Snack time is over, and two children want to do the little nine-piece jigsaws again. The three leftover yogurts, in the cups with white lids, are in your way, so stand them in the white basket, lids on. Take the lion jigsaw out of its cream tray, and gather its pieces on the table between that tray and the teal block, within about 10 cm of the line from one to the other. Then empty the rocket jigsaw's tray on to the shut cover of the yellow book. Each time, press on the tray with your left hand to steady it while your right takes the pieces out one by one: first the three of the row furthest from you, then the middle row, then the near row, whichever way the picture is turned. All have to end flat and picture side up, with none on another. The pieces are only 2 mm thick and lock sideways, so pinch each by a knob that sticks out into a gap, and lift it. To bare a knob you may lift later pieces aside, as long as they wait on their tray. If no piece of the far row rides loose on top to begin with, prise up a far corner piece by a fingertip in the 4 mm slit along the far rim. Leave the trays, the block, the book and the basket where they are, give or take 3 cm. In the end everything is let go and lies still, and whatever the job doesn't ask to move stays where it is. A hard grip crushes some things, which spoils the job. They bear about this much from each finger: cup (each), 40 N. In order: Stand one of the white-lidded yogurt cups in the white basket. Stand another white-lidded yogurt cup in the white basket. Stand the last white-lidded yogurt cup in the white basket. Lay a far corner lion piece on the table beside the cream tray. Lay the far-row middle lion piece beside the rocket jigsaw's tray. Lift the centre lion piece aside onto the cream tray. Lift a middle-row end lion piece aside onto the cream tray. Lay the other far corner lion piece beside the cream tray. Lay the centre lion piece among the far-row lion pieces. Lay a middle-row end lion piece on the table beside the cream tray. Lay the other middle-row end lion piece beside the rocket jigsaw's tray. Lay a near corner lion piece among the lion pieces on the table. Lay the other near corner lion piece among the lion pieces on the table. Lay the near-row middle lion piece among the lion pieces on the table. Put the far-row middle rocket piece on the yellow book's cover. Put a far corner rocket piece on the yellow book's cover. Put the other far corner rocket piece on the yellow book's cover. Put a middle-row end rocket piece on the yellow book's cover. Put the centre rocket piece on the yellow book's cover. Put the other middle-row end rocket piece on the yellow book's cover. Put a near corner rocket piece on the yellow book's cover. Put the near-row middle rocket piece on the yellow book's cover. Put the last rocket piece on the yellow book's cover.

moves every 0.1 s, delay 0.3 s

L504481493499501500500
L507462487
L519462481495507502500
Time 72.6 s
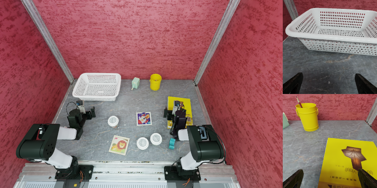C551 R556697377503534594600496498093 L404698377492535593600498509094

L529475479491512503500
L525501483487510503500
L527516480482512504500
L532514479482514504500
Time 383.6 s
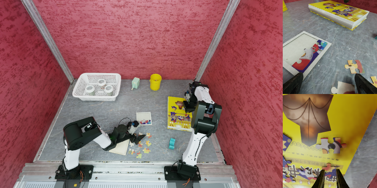C551 R584703373500600497600501507019 L502714342578540549555494417093

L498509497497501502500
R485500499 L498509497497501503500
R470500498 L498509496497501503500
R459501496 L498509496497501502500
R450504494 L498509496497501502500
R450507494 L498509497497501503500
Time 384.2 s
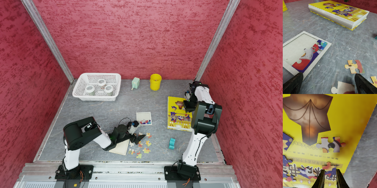C551 R583701373500600498600500507019 L502714342578540549555494417093

R454508495499503501500 L498509496497501503500
R455507495500504501500 L498509496497501502500
R454507495500504501500 L498509496497501502500
R453506495500504501500 L498509496497501503500
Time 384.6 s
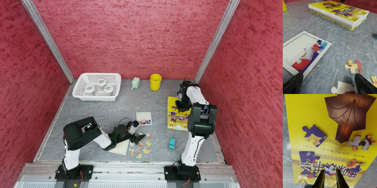C551 R567700372500600498599500510019 L502714342578540549555494417093

R453506495500503501500 L498509496497501503500
R453507494500503502500 L498509496497501502500
R454507493500504502500 L498509497497501502500
R453507493500504502500 L498509497497501503500
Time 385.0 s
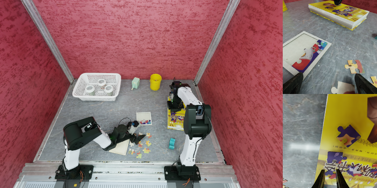C551 R552700371500600498599500510019 L502714342578540549555494417093

R452507493500504502500 L498509496497501503500
R452507494500504502500 L498509496497501503500
R452507495499504502500 L498509496497501503500
R452506497499504501500 L498509497497501502500
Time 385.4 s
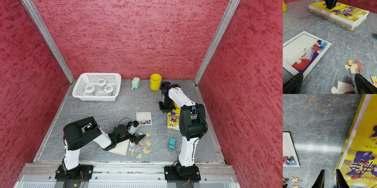C551 R538701369500600499599500510019 L502714342578540549555494417093

R451507499499504501500 L498509496497501502500
R454519497498503501500 L498509496497501503500
R461528493496503500500 L498509496497501503500
R468532494496504499500 L498509496497501502500
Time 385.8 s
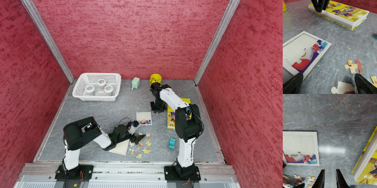C551 R523698369498600503599502510019 L502714342578540549555494417093

R472530497497504499500 L498510496497501503500
R479525499498503500500 L498509496497501503500
R483523500 L498509497497501502500
R485522500 L498509497497501502500
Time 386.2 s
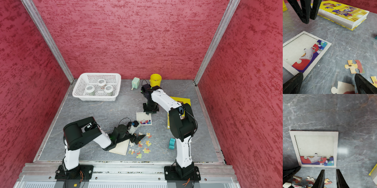C551 R513702366499600501600501509019 L502714342578540549555494417093

R486525499 L498509496497501503500
R487527497497501500500 L498509496497501503500
R488528496497501499500 L498509496497501503500
R490527495496501499500 L498509497497501502500
